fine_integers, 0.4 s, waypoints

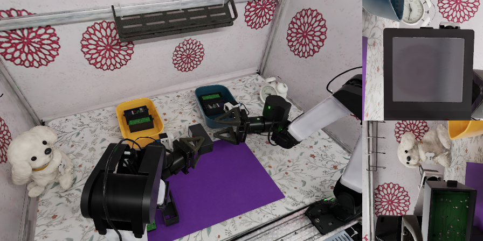R 329 -46 150, 30 95 -5, 2 -6 -100, 68. L 302 29 127, 34 -94 -5, 4 -4 100, 40. Camera -80 239 651, 67 -25 -69, -36 -93 0
32878,-4574,14990,-16171,2187,-2661,6838,30205,2898,12738,15991,3018,2443,4022

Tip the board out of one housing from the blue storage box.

27619,-9180,12638,-20060,3092,-4829,6842,29406,10692,5703,19755,2242,2826,0
